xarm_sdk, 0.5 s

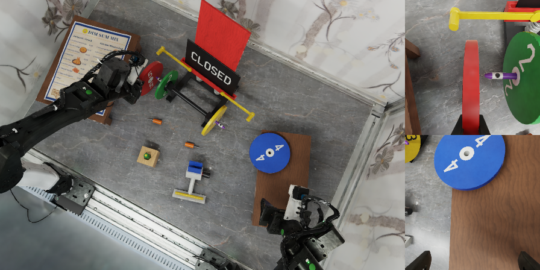R 260 -329 152, 48 36 -80, 34 -92 -21, 88. L 406 224 115, 59 -10 -80, -17 -99 0, 13. Camera 203 -118 1022, 16 9 -98, 46 -89 -1
right.set_servo_cartesian([259.6, -329.5, 151.5, -165.6, -33.9, 12.0])
right.set_gripper_position(790)
left.set_servo_cartesian([406.4, 224.4, 114.6, 179.8, -36.7, -9.5])
left.set_gripper_position(121)

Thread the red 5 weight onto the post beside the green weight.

right.set_servo_cartesian([259.8, -329.6, 151.8, -165.7, -34.0, 12.0])
right.set_gripper_position(794)
left.set_servo_cartesian([420.1, 220.9, 122.7, 180.0, -39.6, -9.3])
left.set_gripper_position(0)
